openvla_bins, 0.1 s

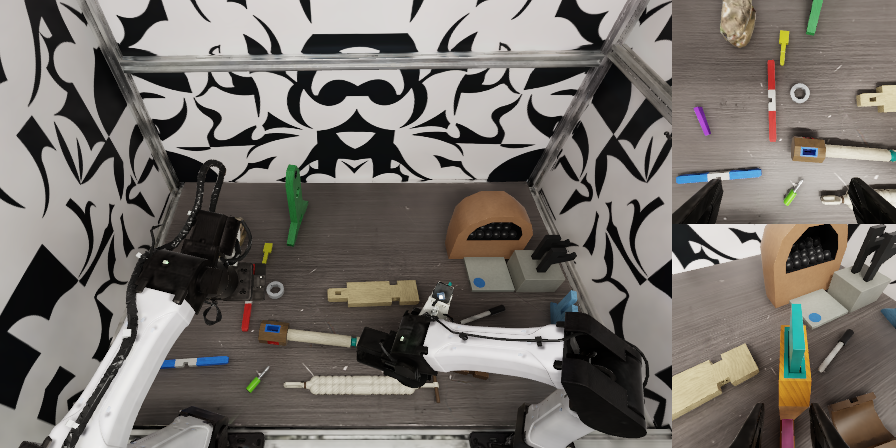R 205 190 800, 43 -28 86, 87 36 -32, 31. L -196 116 748, 1 19 98, 100 0 -1, 90. Camera 882, 0 -63 -78

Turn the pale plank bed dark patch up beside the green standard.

127 129 126 128 128 128 88 128 128 128 128 128 128 255
